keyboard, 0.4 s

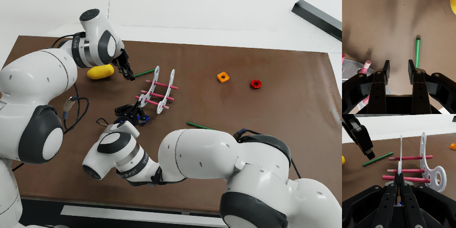R -122 835 506, 31 32 90, 95 0 -32, 4. L -166 863 672, 26 97 5, -31 4 95, 34. Camera 929, 1 87 48, 100 -1 0

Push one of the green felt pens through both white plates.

R> x4 L> a2 f11 w7 q1 x1
